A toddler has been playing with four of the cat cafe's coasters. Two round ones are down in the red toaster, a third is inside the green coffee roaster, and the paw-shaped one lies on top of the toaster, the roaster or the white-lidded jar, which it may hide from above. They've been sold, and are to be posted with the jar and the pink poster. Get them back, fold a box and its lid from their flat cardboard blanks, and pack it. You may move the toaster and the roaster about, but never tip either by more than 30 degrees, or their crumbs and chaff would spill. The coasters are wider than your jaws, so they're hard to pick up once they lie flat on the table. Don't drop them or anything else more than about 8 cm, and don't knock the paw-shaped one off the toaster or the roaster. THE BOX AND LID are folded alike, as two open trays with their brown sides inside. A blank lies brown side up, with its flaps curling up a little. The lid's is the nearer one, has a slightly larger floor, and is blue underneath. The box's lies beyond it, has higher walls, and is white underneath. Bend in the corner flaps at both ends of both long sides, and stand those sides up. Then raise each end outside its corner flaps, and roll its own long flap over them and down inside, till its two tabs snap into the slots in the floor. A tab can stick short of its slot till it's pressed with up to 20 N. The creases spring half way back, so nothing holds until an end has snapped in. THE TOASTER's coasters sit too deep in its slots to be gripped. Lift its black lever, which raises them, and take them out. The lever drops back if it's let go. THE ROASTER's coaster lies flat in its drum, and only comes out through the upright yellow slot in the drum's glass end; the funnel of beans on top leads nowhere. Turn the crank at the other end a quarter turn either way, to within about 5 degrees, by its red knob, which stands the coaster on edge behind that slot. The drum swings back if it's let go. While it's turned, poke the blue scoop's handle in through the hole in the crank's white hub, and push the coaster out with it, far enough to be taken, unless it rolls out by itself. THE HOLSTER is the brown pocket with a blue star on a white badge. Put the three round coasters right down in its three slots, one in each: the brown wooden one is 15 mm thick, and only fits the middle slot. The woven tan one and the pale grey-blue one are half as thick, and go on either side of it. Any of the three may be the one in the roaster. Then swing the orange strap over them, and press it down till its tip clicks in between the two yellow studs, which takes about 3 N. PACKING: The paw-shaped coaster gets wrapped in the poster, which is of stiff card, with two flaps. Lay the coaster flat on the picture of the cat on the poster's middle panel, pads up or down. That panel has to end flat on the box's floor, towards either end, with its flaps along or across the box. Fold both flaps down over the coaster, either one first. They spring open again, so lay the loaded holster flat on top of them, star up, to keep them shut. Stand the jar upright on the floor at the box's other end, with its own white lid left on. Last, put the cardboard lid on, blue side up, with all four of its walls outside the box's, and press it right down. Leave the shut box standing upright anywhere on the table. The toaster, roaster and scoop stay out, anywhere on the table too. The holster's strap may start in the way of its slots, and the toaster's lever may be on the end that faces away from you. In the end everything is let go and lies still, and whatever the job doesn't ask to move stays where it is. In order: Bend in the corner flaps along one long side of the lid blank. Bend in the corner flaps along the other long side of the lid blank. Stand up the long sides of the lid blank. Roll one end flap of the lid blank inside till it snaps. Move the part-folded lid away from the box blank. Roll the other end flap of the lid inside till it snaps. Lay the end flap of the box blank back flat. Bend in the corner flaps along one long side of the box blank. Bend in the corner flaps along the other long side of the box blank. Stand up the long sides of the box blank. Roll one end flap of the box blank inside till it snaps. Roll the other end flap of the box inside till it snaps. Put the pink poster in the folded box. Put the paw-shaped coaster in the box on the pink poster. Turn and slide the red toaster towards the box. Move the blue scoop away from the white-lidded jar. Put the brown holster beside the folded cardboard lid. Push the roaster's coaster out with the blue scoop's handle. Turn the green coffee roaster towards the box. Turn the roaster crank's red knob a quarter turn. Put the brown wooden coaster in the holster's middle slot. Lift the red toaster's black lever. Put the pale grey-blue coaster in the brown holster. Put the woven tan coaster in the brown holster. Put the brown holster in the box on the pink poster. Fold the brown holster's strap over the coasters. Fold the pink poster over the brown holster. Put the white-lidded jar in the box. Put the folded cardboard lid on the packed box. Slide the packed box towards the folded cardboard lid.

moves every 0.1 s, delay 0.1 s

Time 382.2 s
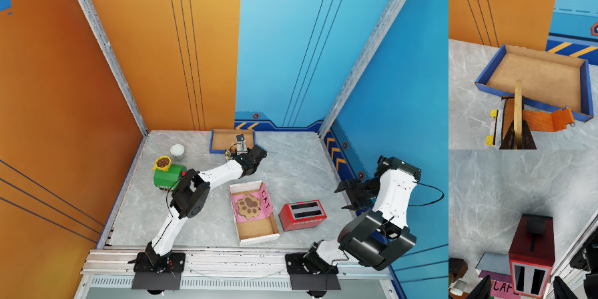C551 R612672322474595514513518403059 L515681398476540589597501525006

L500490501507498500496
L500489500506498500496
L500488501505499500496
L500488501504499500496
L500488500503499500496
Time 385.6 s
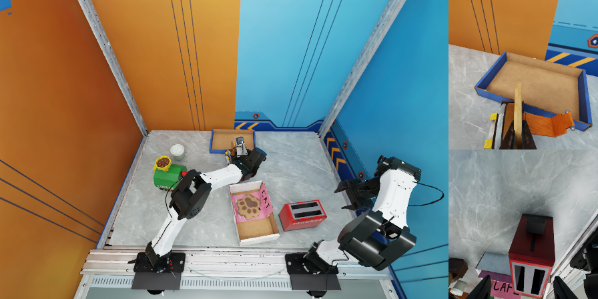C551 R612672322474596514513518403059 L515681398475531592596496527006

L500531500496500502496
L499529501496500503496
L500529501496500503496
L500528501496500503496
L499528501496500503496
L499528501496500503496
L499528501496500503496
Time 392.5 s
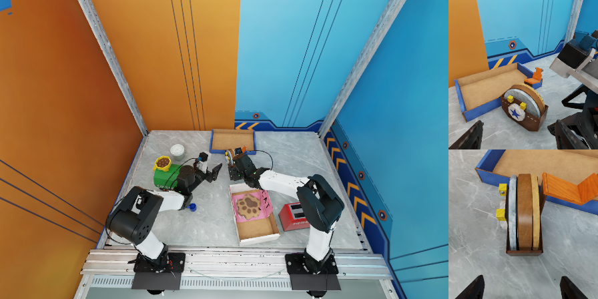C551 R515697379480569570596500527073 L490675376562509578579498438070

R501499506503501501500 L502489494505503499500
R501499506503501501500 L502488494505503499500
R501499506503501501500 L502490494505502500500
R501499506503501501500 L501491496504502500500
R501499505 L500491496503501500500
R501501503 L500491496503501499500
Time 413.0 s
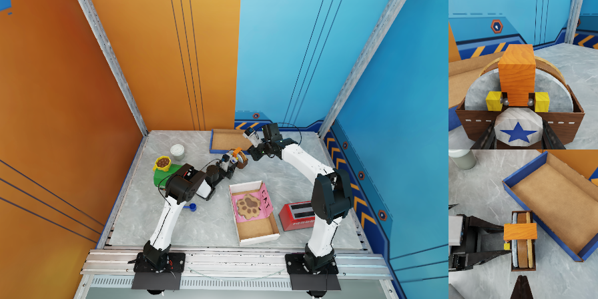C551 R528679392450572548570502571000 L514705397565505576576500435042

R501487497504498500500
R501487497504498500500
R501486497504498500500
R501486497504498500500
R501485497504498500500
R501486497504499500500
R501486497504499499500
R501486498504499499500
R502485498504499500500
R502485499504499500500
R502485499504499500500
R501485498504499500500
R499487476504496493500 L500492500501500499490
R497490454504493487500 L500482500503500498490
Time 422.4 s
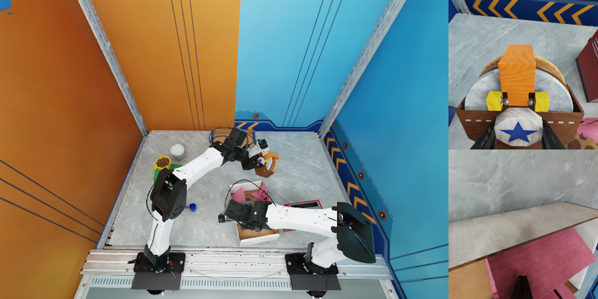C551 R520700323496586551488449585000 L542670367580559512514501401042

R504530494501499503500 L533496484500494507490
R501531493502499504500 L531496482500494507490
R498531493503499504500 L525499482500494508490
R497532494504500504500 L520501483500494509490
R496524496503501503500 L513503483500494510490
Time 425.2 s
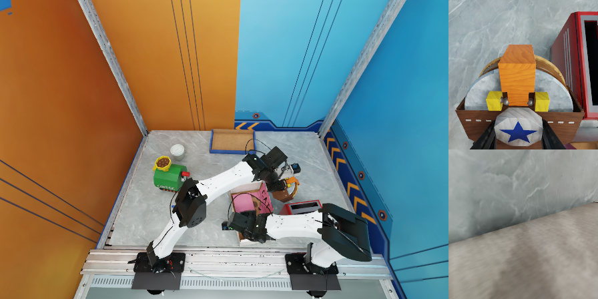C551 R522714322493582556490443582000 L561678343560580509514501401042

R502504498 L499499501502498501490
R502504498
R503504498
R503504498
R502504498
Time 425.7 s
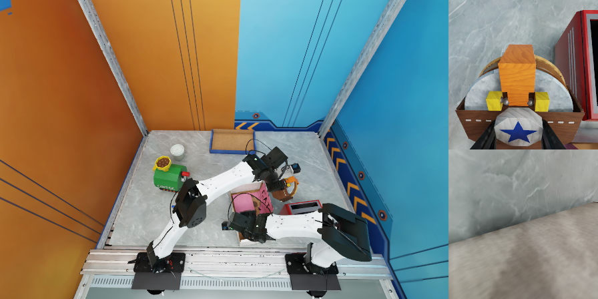C551 R522714322493582556490443582000 L560679344559580511516502401042

R502504498
R503504498
R503504498
R503504498
R502504498
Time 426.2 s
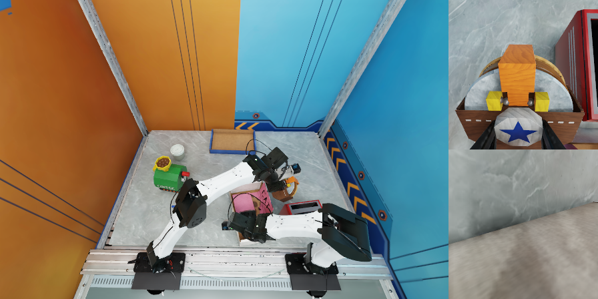C551 R522714322493582556490443582000 L560679343558580512516503401042

R503504498 L500497500
R503504498 L500497500
R503504498 L500497500
R503504498 L493497498
R503504498 L485497496500499501490
R503504498 L479495494
R502504498 L477485495501499499490
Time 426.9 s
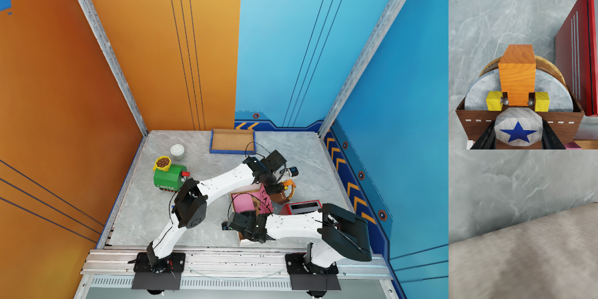C551 R522714322493582556490443582000 L558683342555583510516502401042

R503504498 L476483495501500499490
R503504498 L477485497502500500490
R503504498 L483488501
R503504497 L481494502501500502490
R503504497 L481497503501500503490
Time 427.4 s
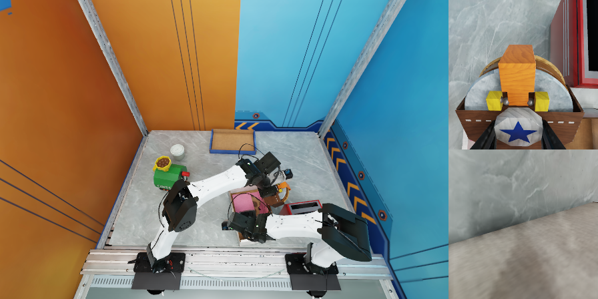C551 R522714322493582556490443582000 L551682339554583510516501401042

R503504498 L480498502501500504490
R503504498 L484494502
R503504497 L485493502501501502490
R503504498 L486493501501501502490
R503504498 L484495501501501503490
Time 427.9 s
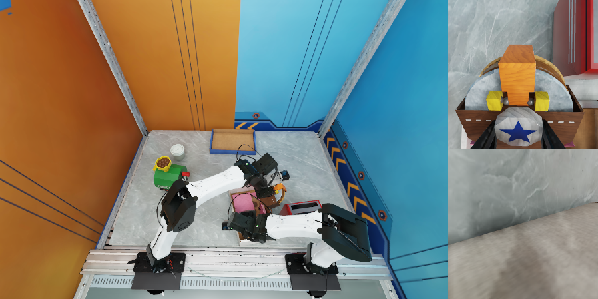C551 R522714322493582556490443582000 L547684339551585510517502401042

R503504498 L484495501501501503490
R503504497 L484496501501501504490
R503504497 L485495501501500503490
R503504497 L487493502
R503504498 L489492502
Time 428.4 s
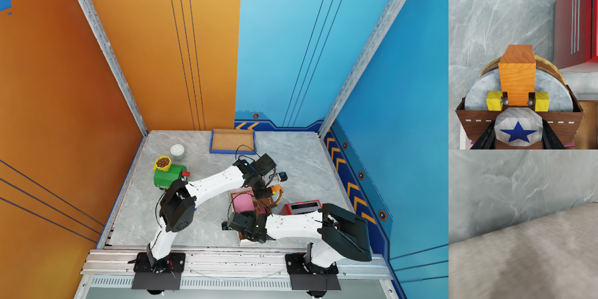C551 R522714322493582556490443582000 L545686338548587510516502401042

R503504498 L491491502
R503504497 L491491502
R503504497 L491491502
R503504498 L491491502
R503504497 L492490502
R503504497 L492490502
R503504497 L492490503
R503504497 L492490502
R503504498 L492490502
R503504498 L492490502
R503504497 L492490502
R503504497 L492490502
R503504497 L493491502
R503504498 L495495502
R503504498 L497499501
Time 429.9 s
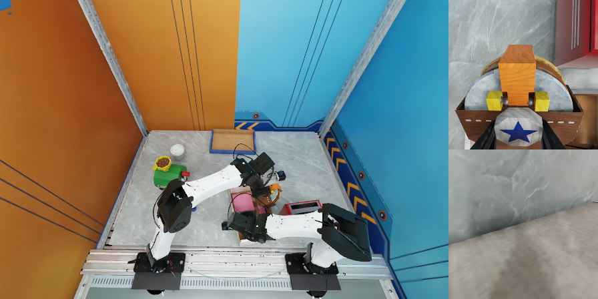C551 R522714322493582557490443582000 L542683339548587511517503401042

R503504497 L499502500
R503504497 L499502500
R503504497 L500502500
R503504498
R503504497 L493506500499501502490
R503504497 L486509499499501504490
R503504498 L480512498498500506490
R503504497 L477512498498500506490
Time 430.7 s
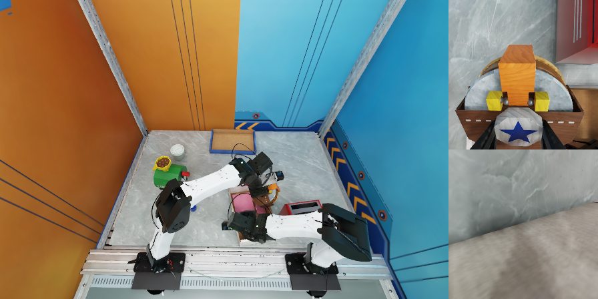C551 R522714322493582557490443582000 L540684339546588510516503401042

R503504497 L477511497499501506490
R503504497 L477511496499501507490
R503504498 L477510496499501507490
R504504497498499498500 L475511495499501508490
R504504497498499498500 L471514494498500509490
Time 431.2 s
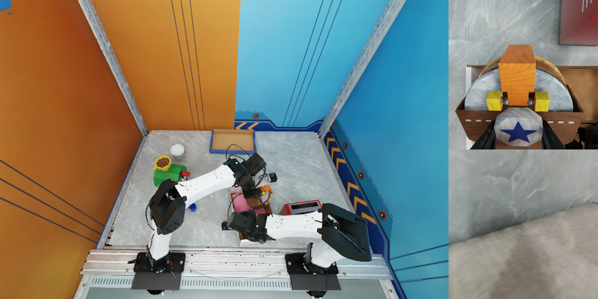C551 R522713322492582557490443581000 L532686338542590510516504401042

R504504497497499498500 L469516494497500511490
R505504497497499498500 L477513495497500509490
R505504497498499498500 L485513496497501510490
R504504496497499498500 L489514496497501511490
R504504497497499498500 L490515496497501511490
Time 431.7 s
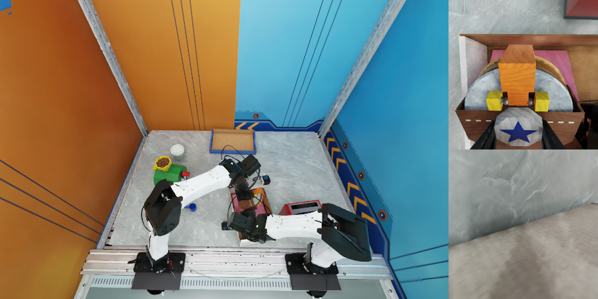C551 R522714322492582557490443581000 L524689337533594509516504401042

R505504497497499497500 L495516498497501510490
R504504497497499498500 L500519499497501510490
R504504496497499498500 L503522499497501510490
R504504496497499497500 L503524499497500510490
R504504496497499498500 L504525498497500509490
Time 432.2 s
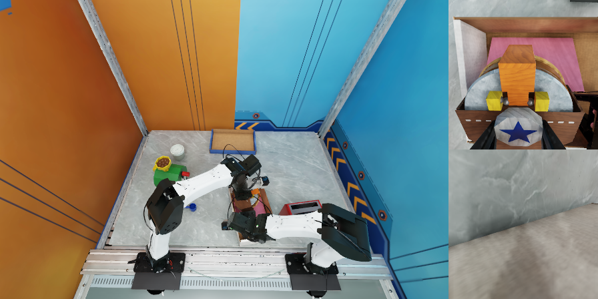C551 R522714322492582557490443581000 L521690338526596509516505401042

R504504497497499498500 L504521497497500508490
R505504497497499497500 L504519497497501507490
R504504496497499497500 L504519497497500506490
R504504496497499497500 L504519497497500505490
R504504496497499497500 L504519497497500505490
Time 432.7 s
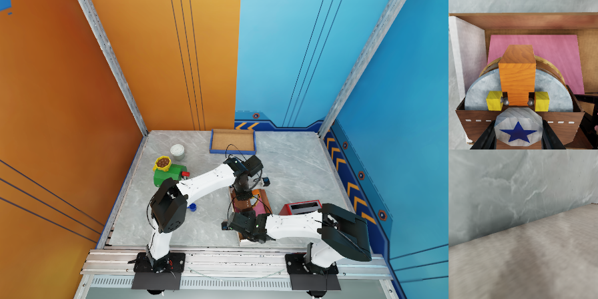C551 R522714322492582557491443581000 L522691338523597509516505401042

R505504497497499497500 L504519497497500505490
R505504497497499497500 L503519497497500505490
R505504497497499497500 L504519497497500505490
R504504496497499497500 L504519497497500505490
R504504496497499497500 L504519497497500505490
R504504496497499498500 L503519497497500505490
R505504497497499498500 L504519497497500505490
R504504497497499498500 L503518497497500504490
R504504496497499497500 L503518497497500504490
R504504496497499497500 L503518497497500504490
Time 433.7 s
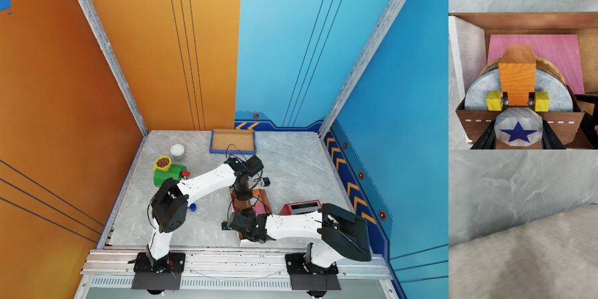C551 R522714322492582557491443581000 L522691338522597508516505401042

R503499496498499498500 L503518497497500504490
R502495497499500499500 L503518497497500504490
R504487495 L504520497497500506490
R505479493 L505523496496500509490
R506473490 L506522496496500510490
R503467491 L503514496497499509490
R500459492502501502500 L499507498498499509490
R499455493503502503500 L497506498497499510490
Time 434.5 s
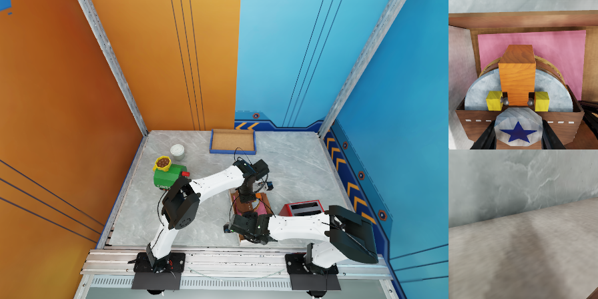C551 R525711318495585553487447584000 L525698337514599506514504401042

R499453493503502503500 L496510498497499512490
R501455494504502503500 L495513497496498513490
R501462497504502503500 L492512495496498512490
R502466499504502503500 L491508495496498510490
R501467501505502503500 L490506495497499508490
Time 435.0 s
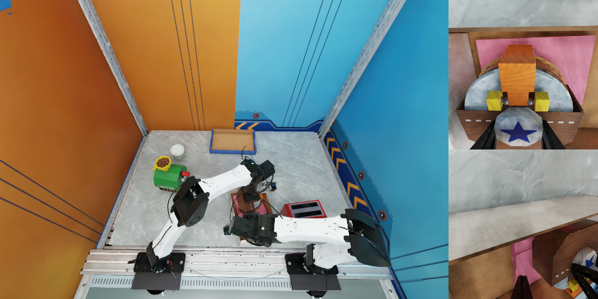C551 R525701313495585552487448584000 L527700339506600505514504401042

R499467501505502504500 L490507494497499508490
R497467501505502505500 L491507494497499508490
R497468503505502505500 L492507494497499508490
R497470502505501505500 L493508495497499508490
R495471501505500505500 L493509495497499508490
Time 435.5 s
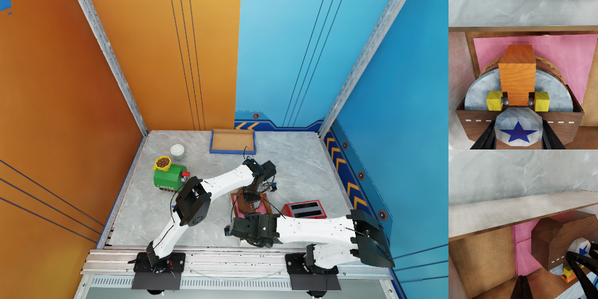C551 R526697311497586551486449585000 L527701338503600505514504401042

R494472499504500505500 L493510496497499508490
R494473501504500506500 L493510495497499507490
R494475503504501506500 L492509495497499507490
R495478504504501506500 L492509495497499506490
R495478504504501506500 L492509495497499506490
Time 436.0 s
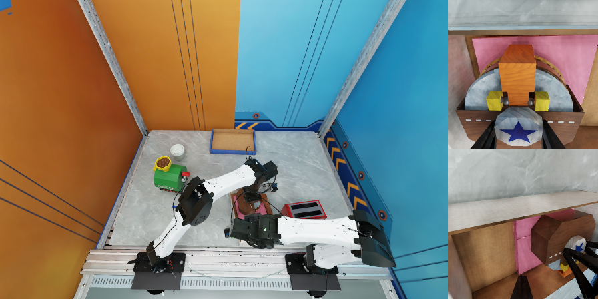C551 R526695310497586551485450585000 L527701338500600504514504401042

R494478505505501506500 L492509495497499506490
R493478505505501506500 L492509495497499506490
R493478505505501507500 L492509495497499506490
R493478505505501507500 L492508495497499506490
R493478505505501506500 L492508495497499506490
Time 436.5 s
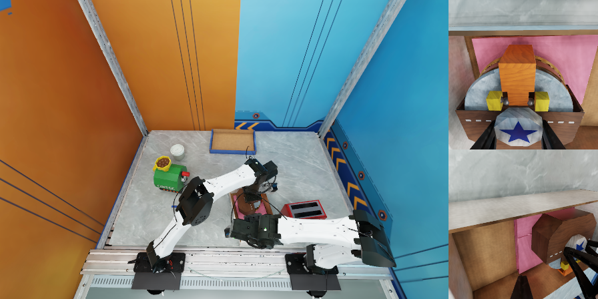C551 R526695310498586551485450585000 L527701338500600504514504401042

R493478505505501506500 L492508495497499505490
R493478506505501506500 L492508495498500505490
R493478506505501506500 L492508495498500505490
R493479506505501506500 L492508495498500505490
R493479506505500506500 L492508495498500505490
R494479506505500506500 L492508495498500505490
R494479506505500506500 L492508495498500505490
R500500500500500500500 L500500500500500500490
L500500500
hold
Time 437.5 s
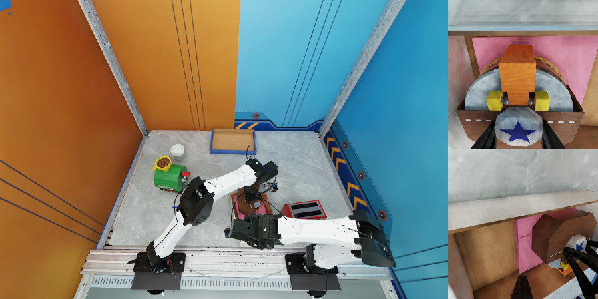C551 R526696309498587550485450586000 L527701338499600504515504401042

R498495502
R498493502
R499497501501500501500
R500500500500500500500
hold
R499498501
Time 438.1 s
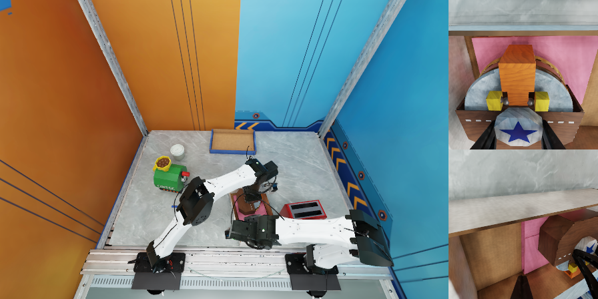C551 R527698308500588548484453587000 L527701338499600504515504401042

R498495502
R498495502
R498494503
R498494503
R498494503
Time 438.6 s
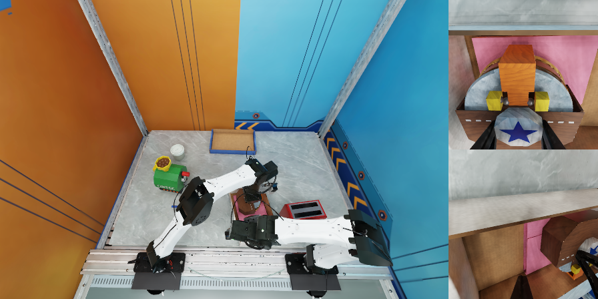C551 R527698308501588547483453587000 L527701338500600504515504401042

R498494503
R498494503
R498494503
R498494503
R498495502
R498495502
R498495502
R498495502
R498495502
R498495502
R498495501
R498496501
R499497501
R499498500
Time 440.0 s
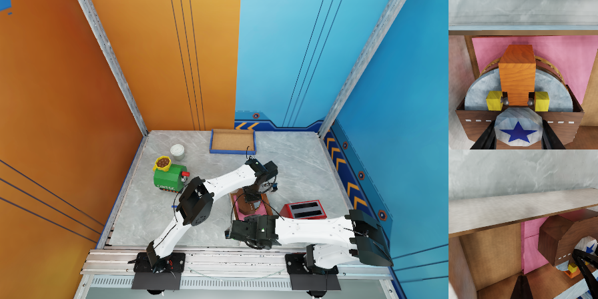C551 R527698309500588548484452586000 L527701338500600504515504401042

R499498500
R499498500
R499498500
R499498500
R499498500
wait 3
R499494502501500502500 L497503499499500502490
R497490503503500503500 L495506497498500503490
R496487504503500504500 L494508497498500504490
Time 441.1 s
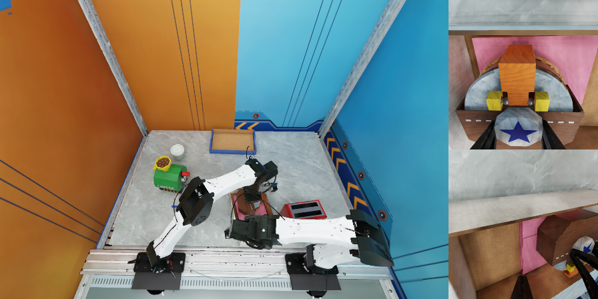C551 R526696309499587549485451586000 L527701338500600504515504401042

R497490503503500503500 L494508497498500504490
R499493503 L494508497498500504490
R499494503502500501500 L494508497498500504490
R498492503502500502500 L494508497498500504490
R498491503502500502500 L494508497498500504490
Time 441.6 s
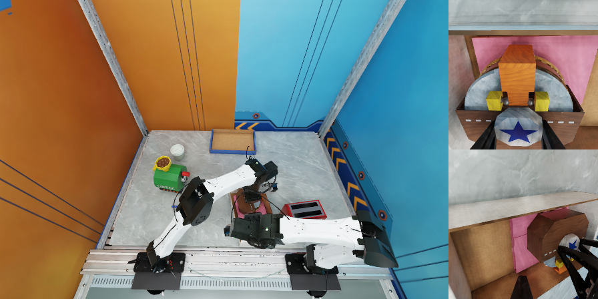C551 R525693310495585552487448584000 L527701338500600504515504401042

R498491503503500502500 L494508497498500504490
R499494502 L494508497498500504490
R500497502 L494508497498500504490
L494508497498500504490
L494508497498500504490
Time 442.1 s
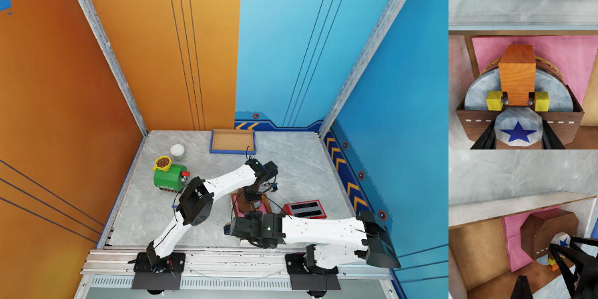C551 R524690311494584554489446583000 L527701338500600504515504401042

L494508497498500504490
L494508497498500504490
L494508497498500504490
L494508497498500504490
L494508497498500504490
L494508497498500504490
L494508497498500504490
L494508497498500504490
L494508497498500504490
L494508497498500504490
L494508497498500504490
L494508497498500504490
L494508497498500504490
L494508497498500504490
L494508497498500504490
L494508497498500504490
L494508497498500504490
L494508497498500504490
R526486504496506502514 L494508497498500504519
R553471508492512504508 L494508497498500504519
R570460510490517507508 L488490496497498506518
R575459507488518507500 L484470495496497507500
R570467500487517507509 L482449506500491503500
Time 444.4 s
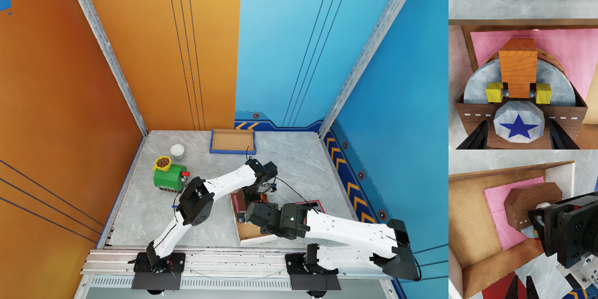C551 R539678315493584553506447585009 L525701338495600503514504401060

R567473497485517507507 L485430522506485494500
R565481496483524512515 L478441543512476489511
R563486497482530517512 L466457560514468486511
R547485508483541525510 L454469567515463486513
R530480518486548531500 L453471569518461485508
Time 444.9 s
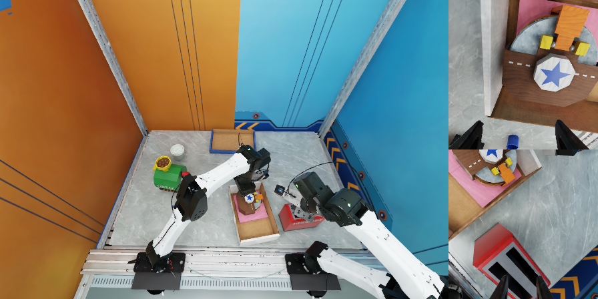C551 R570664319499589547551461576028 L515690347493600504536506407072

R494475542492547534500 L455470568520462483512
R470476562497546536500 L456469566522463483508
R463500562496537529500 L454469565522463484511
R469521556496532522500 L452469566523463485507
R481523534497521515500 L449471565523463486505
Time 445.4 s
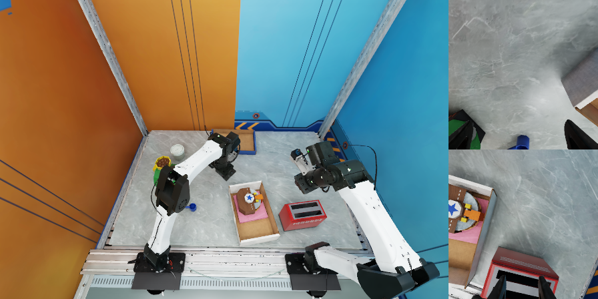C551 R571658337495591541592489537031 L492690369495599514575512435090

R487513518500513510500 L445472563523463487500
R491505509501507508500 L442473561523463488500
R493504506500504506500 L441474560524463488500
R494505504500502505500 L438473559525464489500
R494505504500501504500 L437472558526464490500
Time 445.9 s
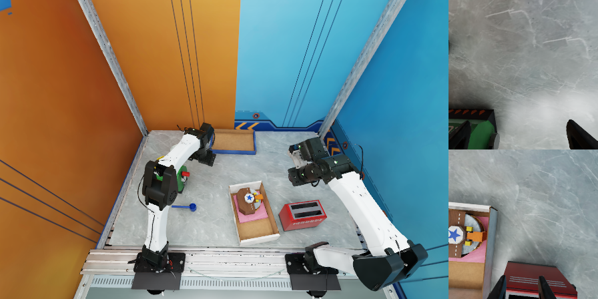C551 R568661342494591541597496524031 L467693387493597523597512478093

R494505504500501504500 L434472557527464491500
R495506503499501504500 L433474555527464492500
R495506503499501504500 L439486548525468493500
R495506503499501504500 L446497542522473494500
R495506503499501504500 L467497531517483496500
